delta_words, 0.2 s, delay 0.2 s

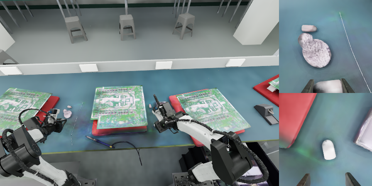R 127 766 364, -23 93 30, 85 4 52, 44. L -517 785 412, 16 58 80, 98 0 -20, 34. Camera 830, 0 77 64, 100 0 0

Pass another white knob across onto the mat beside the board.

R left 9 down 29 away 19 cw 2 open 1 L left 1 down 18 away 3 tipaway 0 close 34
